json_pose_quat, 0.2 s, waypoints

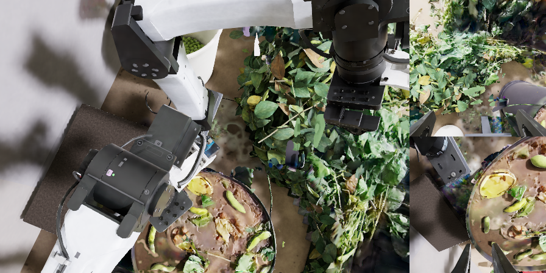R 29 46 390, -1 6 -100, 87 -49 -3, 26. L 277 277 494, 45 0 -89, -1 -100 0, 95. Camera 119 20 962, -10 25 -96, 94 35 -1
{"right": {"position": [0.029, 0.046, 0.390], "rotation": [0.026, -0.862, -0.507, -0.012], "gripper": 0.026}, "left": {"position": [0.277, 0.277, 0.494], "rotation": [0.000, 0.973, -0.004, 0.230], "gripper": 0.095}}

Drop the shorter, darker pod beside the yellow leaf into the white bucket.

{"right": {"position": [0.023, 0.035, 0.383], "rotation": [-0.002, -0.866, -0.500, 0.001]}}
